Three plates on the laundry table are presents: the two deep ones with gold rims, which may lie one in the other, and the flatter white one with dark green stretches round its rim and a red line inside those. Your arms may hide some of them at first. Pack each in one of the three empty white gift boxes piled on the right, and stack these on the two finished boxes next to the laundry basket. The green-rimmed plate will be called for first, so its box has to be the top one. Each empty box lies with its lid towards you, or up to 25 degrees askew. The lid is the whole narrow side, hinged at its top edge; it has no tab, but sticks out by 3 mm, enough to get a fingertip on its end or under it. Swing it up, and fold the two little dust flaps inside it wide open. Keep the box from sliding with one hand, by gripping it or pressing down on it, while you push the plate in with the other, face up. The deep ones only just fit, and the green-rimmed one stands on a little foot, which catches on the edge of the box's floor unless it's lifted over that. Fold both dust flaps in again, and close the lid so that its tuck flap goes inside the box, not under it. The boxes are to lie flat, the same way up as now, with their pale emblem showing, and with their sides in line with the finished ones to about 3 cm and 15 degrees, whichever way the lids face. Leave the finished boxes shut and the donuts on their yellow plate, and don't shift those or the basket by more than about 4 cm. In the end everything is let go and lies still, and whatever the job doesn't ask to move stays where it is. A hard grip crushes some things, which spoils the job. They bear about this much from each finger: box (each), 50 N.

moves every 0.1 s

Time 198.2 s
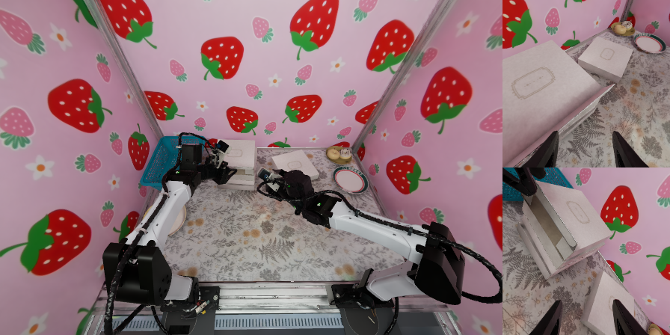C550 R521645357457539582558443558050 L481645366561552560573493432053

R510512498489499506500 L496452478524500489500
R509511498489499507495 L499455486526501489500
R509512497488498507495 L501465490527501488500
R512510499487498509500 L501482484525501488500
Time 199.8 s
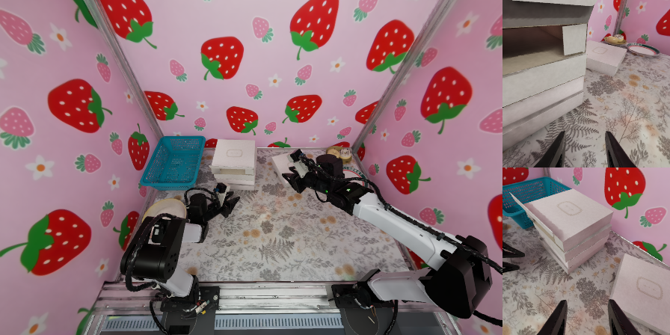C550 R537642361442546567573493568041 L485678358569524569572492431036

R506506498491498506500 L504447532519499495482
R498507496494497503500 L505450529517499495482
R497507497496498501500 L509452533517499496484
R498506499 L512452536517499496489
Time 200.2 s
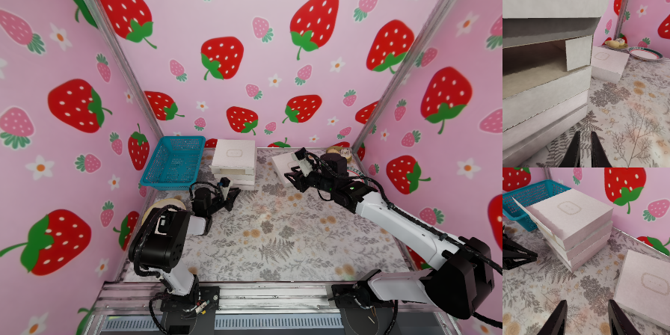C550 R538643360439547564573500569041 L489677364569522569571493430009

R499505500 L509452533516498496500
R499505500499500499500 L505453528515498496500
R499505500 L504454525515498495500
R499505500 L504455522514499495500
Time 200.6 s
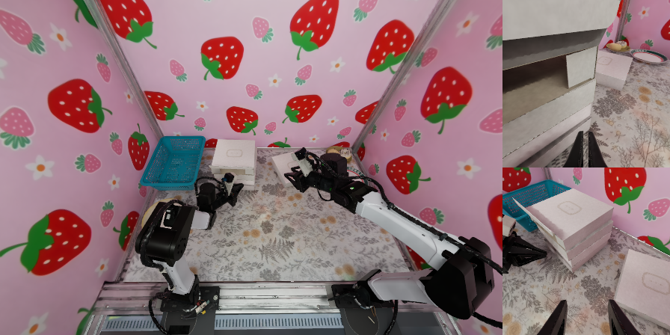C550 R538643360439547564573500569041 L492676369569521569571495430006

R499505500 L504456521514499495500
R499505500 L504453520514499495500
R500505501 L504453520514499495500
R500505501 L504454520514499495500
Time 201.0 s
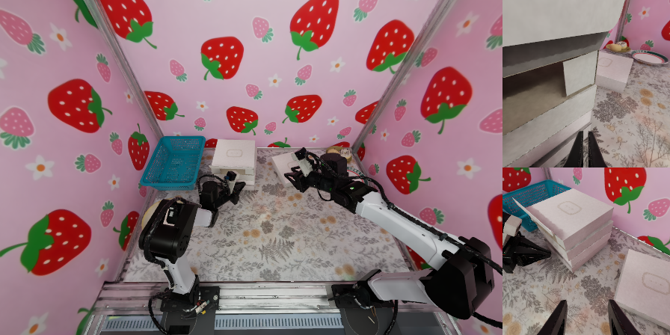C550 R538643360439547564573500569041 L494676371569521569571495430006

R500505501 L502456519514499495500
R500504501 L500456516513499495500
R500504501 L499455515514499495500
R500504501 L499453514514499495500
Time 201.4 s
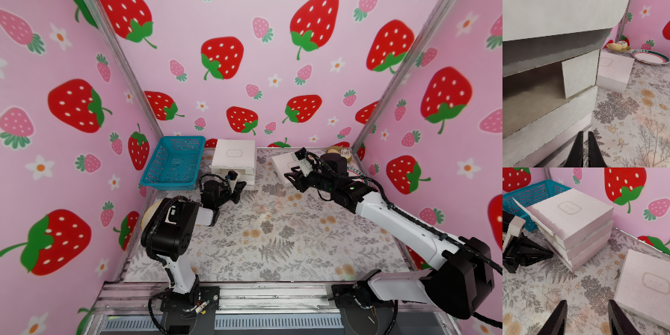C550 R538643360439547564573500569041 L495676372569521569571495430006

R500504501 L499453514514499495500
R500504501 L498453514514499495500
R500504501 L498458511513499495500
R500503500 L498465506511499496500
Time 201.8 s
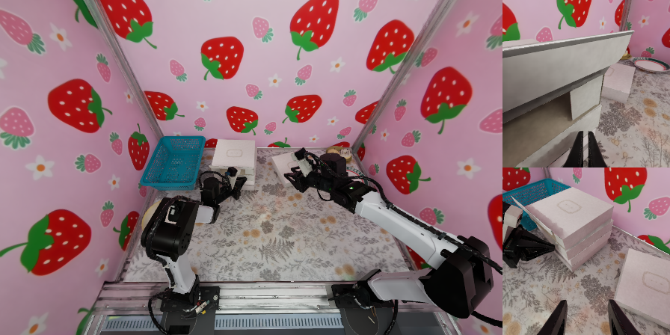C550 R538643360439547564573500569041 L495672375570516570571496430006

L499474502509500498500
L499481501506500499500
L499490501504500499500
L499498500
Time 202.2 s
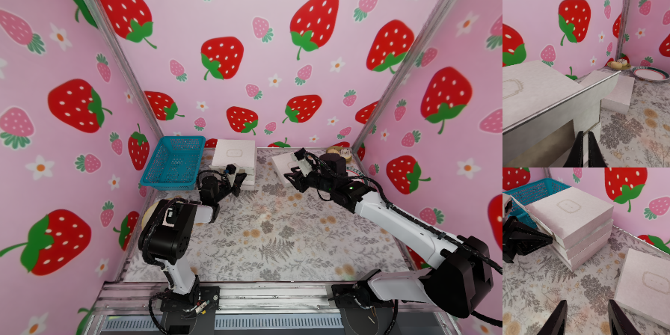C550 R538644361439547564573500569041 L495664375570508571571501430006

L499502500
L499504500
L499505500
L499505500
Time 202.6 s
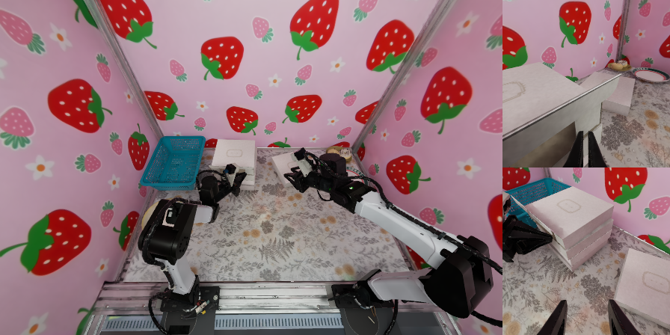C550 R538644360440548564573500569041 L495664375570508571572501430006

L500505499
L500505499
L501505499
L500505499
L500505500
L499505500
L498507500498499501500
L498507500
L498506500
L498506500
L499506500
L499506500
L499506500
L499506500
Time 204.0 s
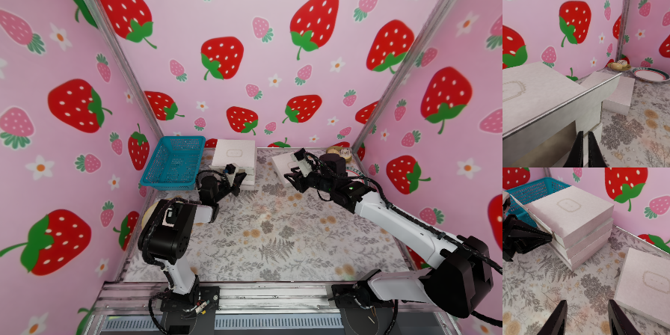C550 R538644360440548564573500569041 L495664375570508571571501430006

L499506500
L499505500
L499504500
L499504500
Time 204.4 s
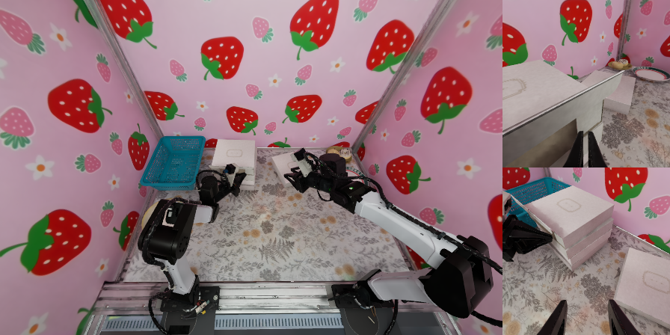C550 R538644360440548564573500569041 L495664376569509572572500430006

L499503500
L500503499
L500502499
hold
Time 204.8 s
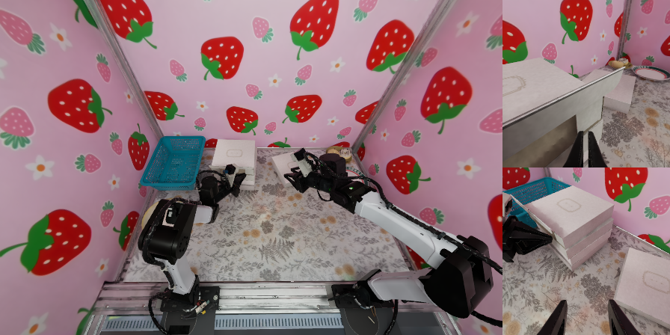C550 R538644360440548564573500569041 L494665375569510572572500431006

hold
hold
L500500500500500500527
L500500500500500500527
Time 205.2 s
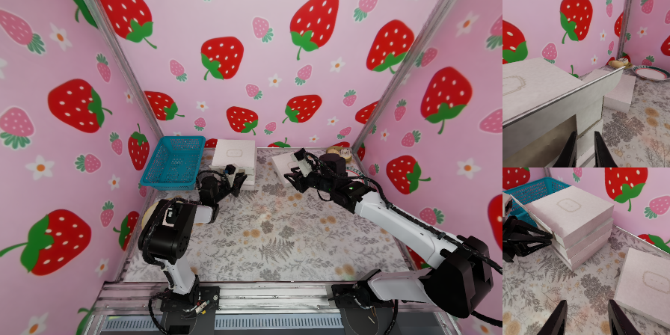C550 R538644360440548564573500569041 L494665375569510572572500431025

L500500500500500500515
hold
hold
hold
L500500500500500500523
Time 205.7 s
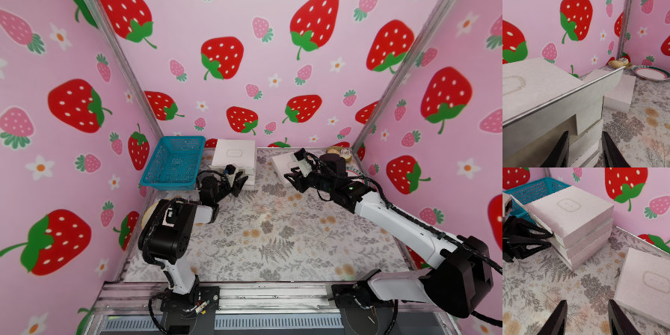C550 R538644360440548564573500569041 L494665375569510572572500431038

L500500500500500500523
L500500500500500500513
hold
hold
hold
